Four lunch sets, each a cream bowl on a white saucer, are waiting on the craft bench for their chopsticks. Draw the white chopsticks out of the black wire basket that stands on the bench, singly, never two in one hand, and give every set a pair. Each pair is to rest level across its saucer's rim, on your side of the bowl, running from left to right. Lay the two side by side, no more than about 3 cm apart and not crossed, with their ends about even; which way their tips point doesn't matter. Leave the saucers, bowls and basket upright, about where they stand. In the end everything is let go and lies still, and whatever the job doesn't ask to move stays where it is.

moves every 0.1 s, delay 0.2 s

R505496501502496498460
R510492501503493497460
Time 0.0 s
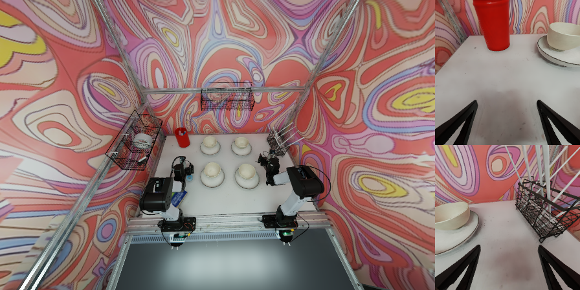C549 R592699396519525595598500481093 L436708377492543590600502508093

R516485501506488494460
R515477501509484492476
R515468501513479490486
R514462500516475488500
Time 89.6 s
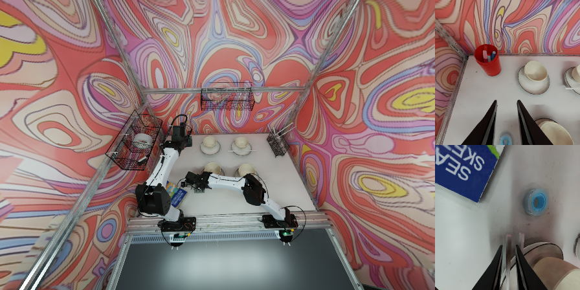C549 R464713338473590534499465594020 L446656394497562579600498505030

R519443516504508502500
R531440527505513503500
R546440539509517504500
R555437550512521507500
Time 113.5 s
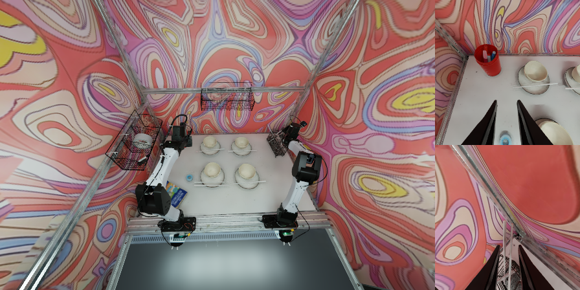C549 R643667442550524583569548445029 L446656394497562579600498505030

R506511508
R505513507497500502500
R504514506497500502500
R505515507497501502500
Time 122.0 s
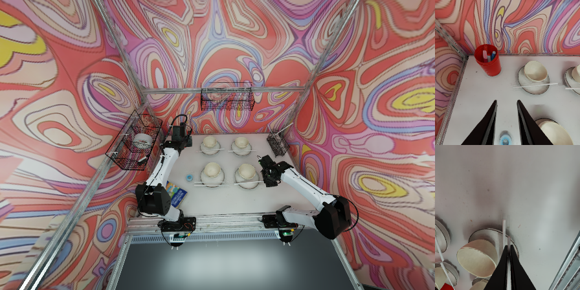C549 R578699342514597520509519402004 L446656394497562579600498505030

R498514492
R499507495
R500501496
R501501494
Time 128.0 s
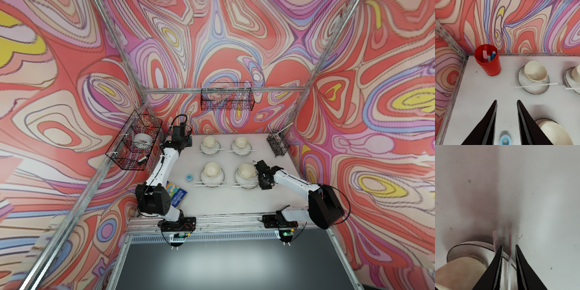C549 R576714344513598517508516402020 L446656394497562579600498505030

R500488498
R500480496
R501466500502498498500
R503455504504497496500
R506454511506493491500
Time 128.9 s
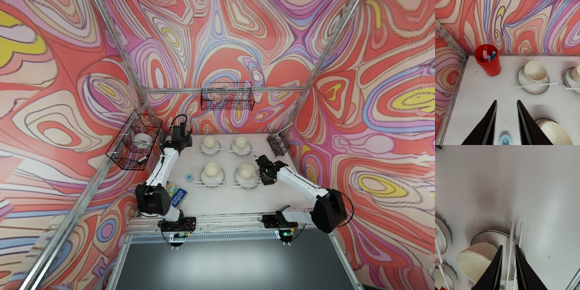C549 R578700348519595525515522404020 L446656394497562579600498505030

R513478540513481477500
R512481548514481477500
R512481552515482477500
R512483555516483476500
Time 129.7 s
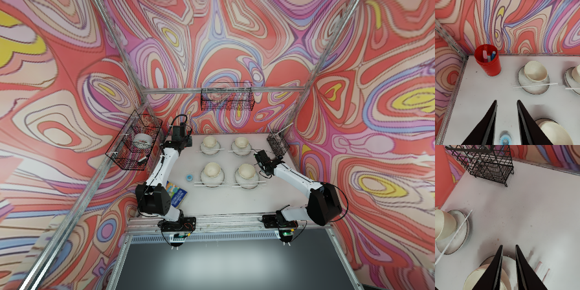C549 R585693372544571555560523423020 L446656394497562579600498505030

R509482555515487473500
R505479555515487473500
R504477554516487473500
R502473552516488473500
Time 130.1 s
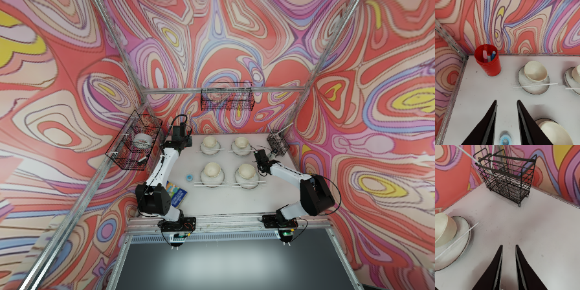C549 R588693386551554567574511434020 L446656394497562579600498505030

R501470550516489473500
R500466548516490473500
R500463545516490473500
R500461542516491473500
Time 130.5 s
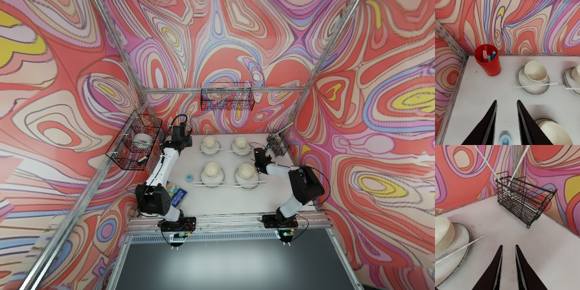C549 R589692400554534577583494445020 L446656394497562579600498505030

R500459541517492473500
R499456540517492474500
R498452541517491476500
R498449540517491478500
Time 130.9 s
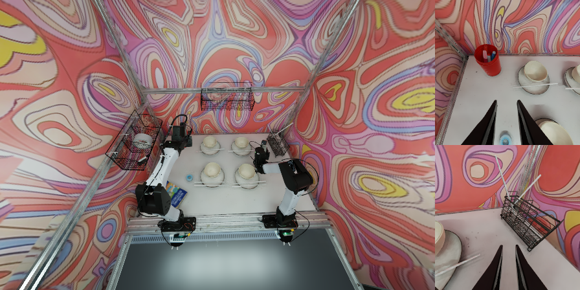C549 R591691410555514583582472450020 L446656394497562579600498505030

R498451538517491480500
R499457537515491481500
R499462535513491482500
R500464535512492484500
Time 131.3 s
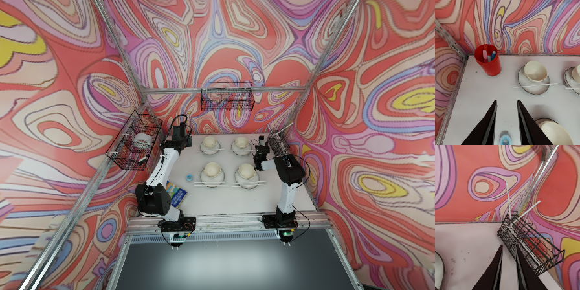C549 R593683421552496586577459452020 L446656394497562579600498505030

R500466534511492487500
R500469530510493490500
R500473526509493493500
R498479517508494496500
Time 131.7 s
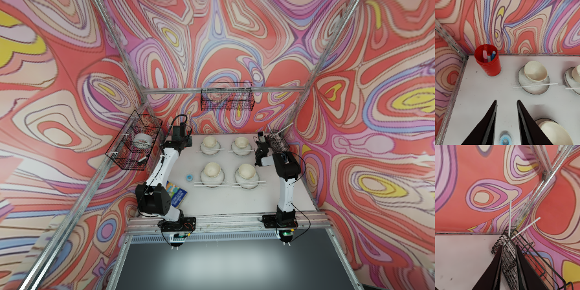C549 R596679430548486587573451452020 L446656394497562579600498505030

R495483511507494498500
R493487506506495499500
R492487505506495500500
R492487505506496500500
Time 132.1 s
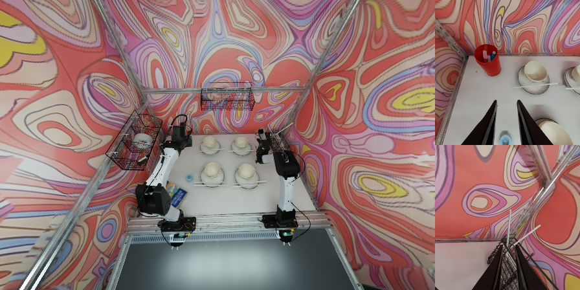C549 R597676435546482587571449452020 L446656394497562579600498505030

R493487505506496500500
R494487504506496500500
R495488504506496501500
R494488504506496501500
R494488504506496501500
R494488504506496501500
R494488504506496501500
R494488504506496501500
R494489504506496501500
R496491502505497501500
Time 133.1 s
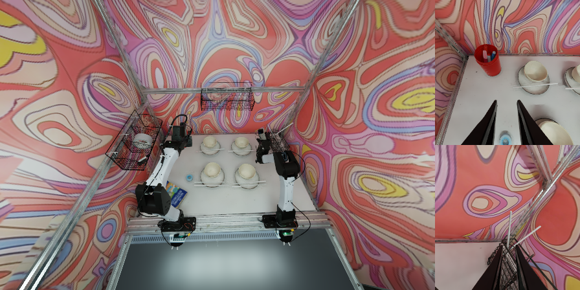C549 R597675435545482587572449453020 L446656394497562579600498505030

R498494501503498501500
R499496500
R499497500
R499497500
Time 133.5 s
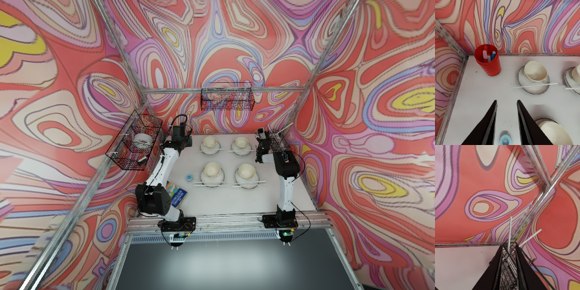C549 R596674436543479588573450453020 L446656394497562579600498505030

R499497500
R500497500
R500497500
R500497500
R500497500
R500497500
R500497500
R500497499
R499498499
hold
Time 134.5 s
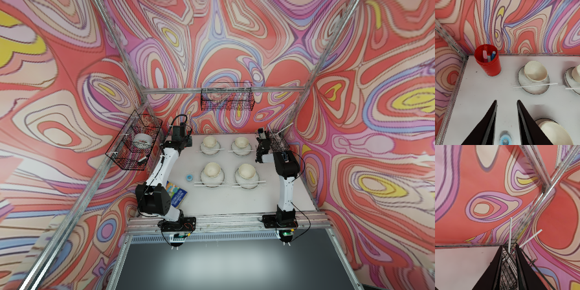C549 R596673436542479588573451453020 L446656394497562579600498505030

hold
R505497509501500500510
R509495517501500500510
R508496517501500500506
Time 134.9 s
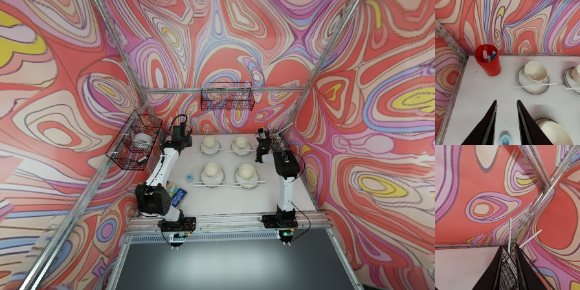C549 R596673436542478588574452453022 L446656394497562579600498505030

R509502516
R507508515496499500500
R505509516495499499500
R505509515495499499500
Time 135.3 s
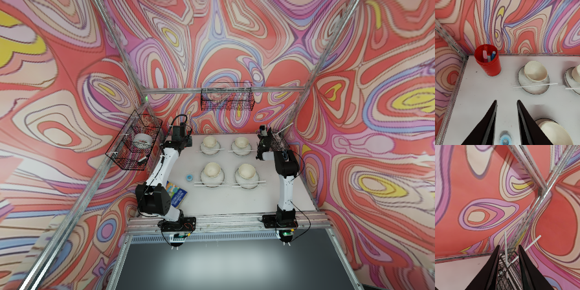C549 R598668441543474587574455450029 L446656394497562579600498505030

R505509513495499499500
R504509511495499500500
R504510511495500500500
R503510511495500500500
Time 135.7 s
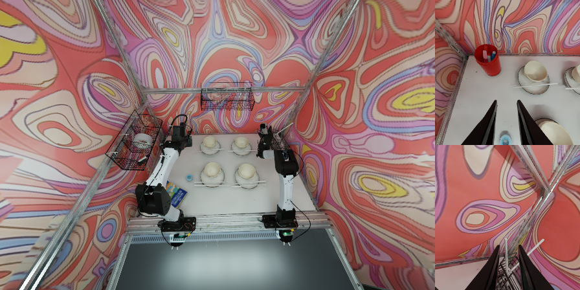C549 R600667445542474587574455450029 L446656394497562579600498505030

R503510511495500500500
R503511507495500500500
R502511505495500499500
R501511503496500499500
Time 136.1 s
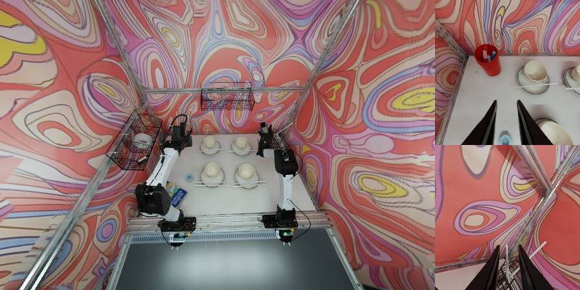C549 R600667447542474587574455451029 L446656394497562579600498505030

R501511503496500499500
R501510503496500499500
R501509503496500500500
R501508502496500500500
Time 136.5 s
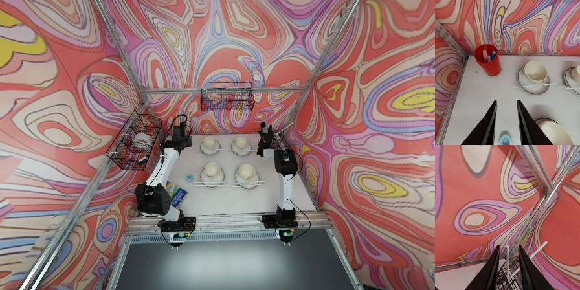C549 R601667448542474587574455451029 L446656394497562579600498505030

R501508502496500500500
R501508502497500499500
R501508502497500499500
R502507502497501499500
R502507502497501499500
R502507502497501499500
R502507502497501499500
R502508502497501499500
R502508502497501499500
R502508501497501499500
R501506501497501499500
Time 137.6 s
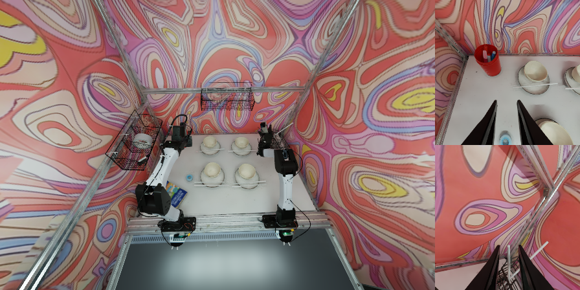C549 R601668448541475588575454452029 L446656394497562579600498505030

R501505501497501499500
R501505501497501499500
R501505501497501499471
R501505501497501499471
R501505501497501499488
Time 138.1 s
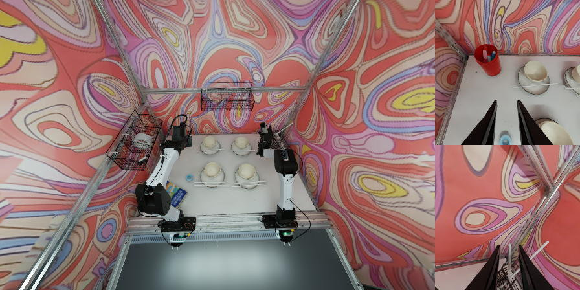C549 R601668448541475588575454452021 L446656394497562579600498505030

R501506501497501500500
R501506500
R501505500
R500494500
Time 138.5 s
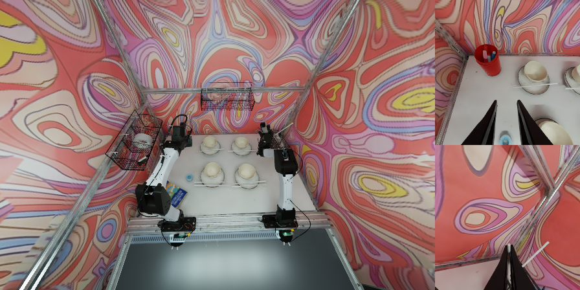C549 R601668448541475588574454452003 L446656394497562579600498505030

R500484500498500501498
R502467498500500503498
R503450495502501505498
R505433490506501508498
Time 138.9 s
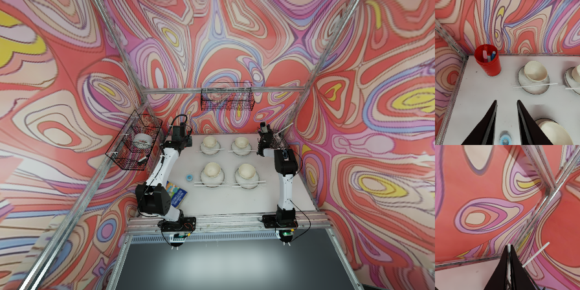C549 R601668449541478588574452453003 L446656394497562579600498505030

R506420486509502510498
R507418481511501512498
R507422479510501513498
R506430476509501513498
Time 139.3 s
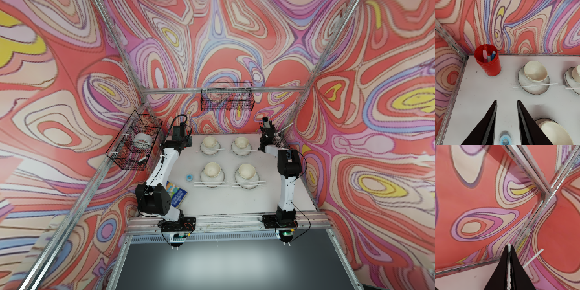C549 R601655448543478588576457452003 L446656394497562579600498505030

R504434474508501514498
R501436470508500515498
R499436466508499517498
R488443463507496520498
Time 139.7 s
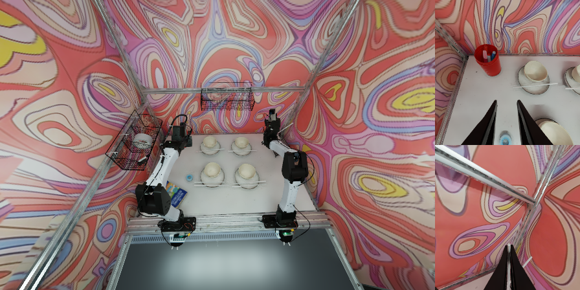C549 R604634442547478585580471448003 L446656394497562579600498505030

R477450461506493522498
R463471466501490525498
R456489473497488527498
R455509483492489528498
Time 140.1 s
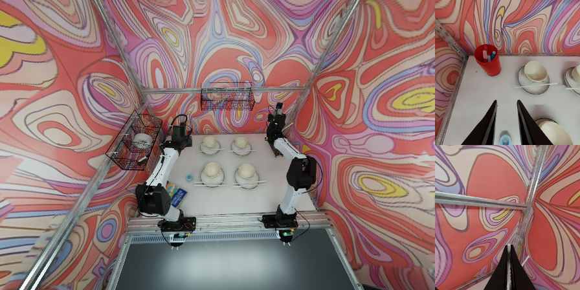C549 R600621434547482586586487450003 L446656394497562579600498505030

R456522491489491529498
R461529495487494530498
R464531496486497530498
R465538498484499530498
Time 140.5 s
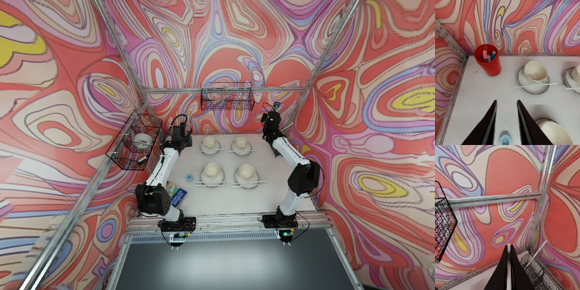C549 R584622430538502593592509462003 L446656394497562579600498505030

R465548499481501529498
R462555496480502529498
R460555492480503529498
R454556488480503529498
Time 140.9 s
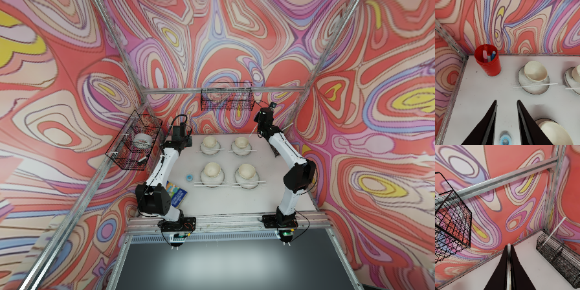C549 R572631431532526591587529461003 L446656394497562579600498505030

R450555486481503529498
R444557483482503530498
R440560482483503530498
R437561480485504531498
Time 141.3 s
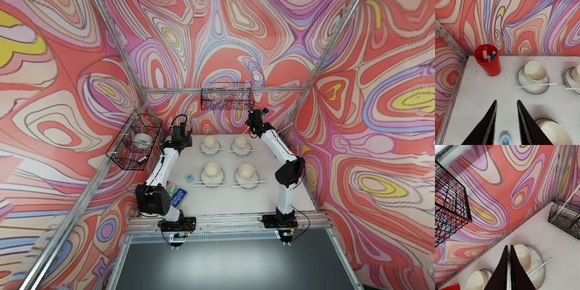C549 R557646429523549584576544453003 L446656394497562579600498505030

R435559480486505531498
R435556480488508532498
R436557480489509531498
R441557479490511530498
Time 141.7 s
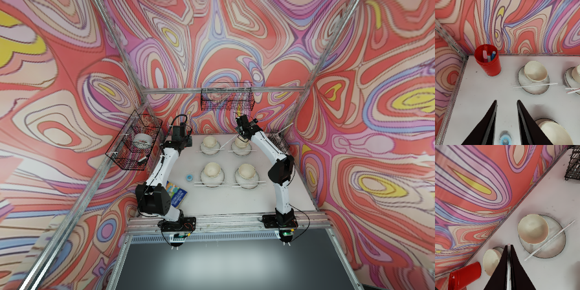C549 R538663424509565575560556444003 L446656394497562579600498505030

R445557479491512529498
R451553482492512527498
R454548484494512525498
R460544486495512522498
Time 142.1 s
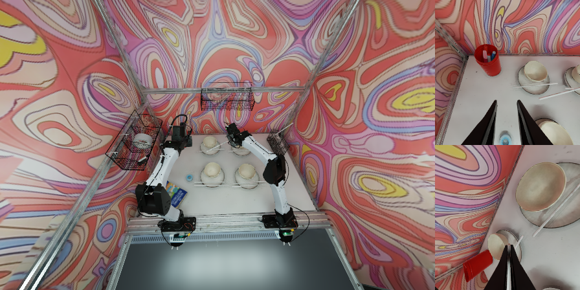C549 R523679418498574568542562433003 L446656394497562579600498505030

R465542487496511520498
R471539491497509517498
R477538493497508514498
R483533498498506511498
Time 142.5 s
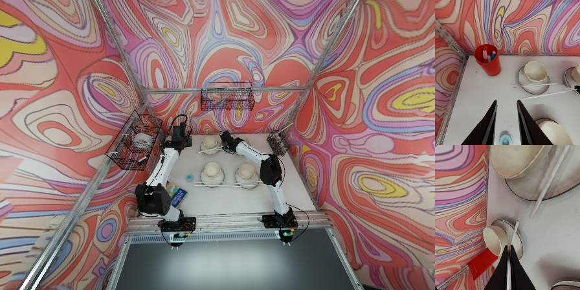C549 R512692413490577563522563426003 L446656394497562579600498505030

R487530500499504508498
R491521499500502505498
R494513498500501503498
R495507497
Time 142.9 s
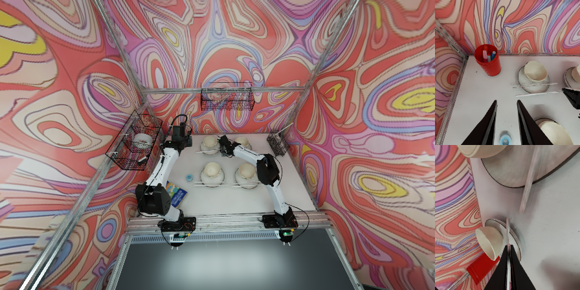C549 R508702413486578562510563423003 L446656394497562579600498505030

R496505497
R497506496
R497506496
R497507496
